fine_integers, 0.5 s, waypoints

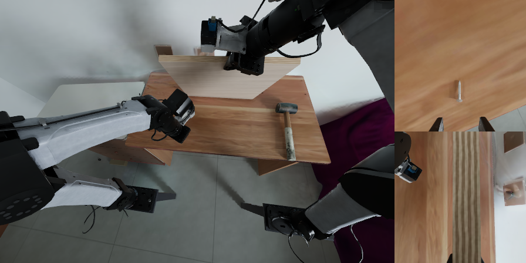R 368 -24 328, 40 48 -78, 89 -1 45, 17. L 264 134 58, 17 -9 -98, -46 -89 0, 33. Camera 46 5 570, 43 11 -90, 12 -99 -7
36761,-2416,32814,-19515,-21978,-10385,1673,26411,13446,5832,29936,-7346,2845,3337

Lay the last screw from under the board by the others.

36559,-2261,32777,-19415,-22120,-10365,212,27105,13191,1438,29872,-7475,2765,3444
